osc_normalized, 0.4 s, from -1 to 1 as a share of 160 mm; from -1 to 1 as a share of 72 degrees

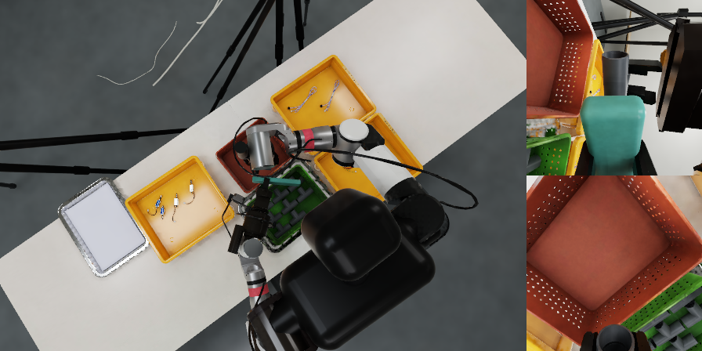R 393 -20 178, -1 -3 -100, -65 -76 3, 23. L 314 20 184, 75 -63 -18, 14 -12 98, 28. Camera 244 81 1271, 9 -6 -99, -58 -81 0

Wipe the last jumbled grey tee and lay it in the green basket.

[0.002, -0.002, -0.001, 0.000, 0.000, 0.000, 1.00, 0.168, -0.099, -0.027, 0.000, -0.001, 0.000, 1.00]
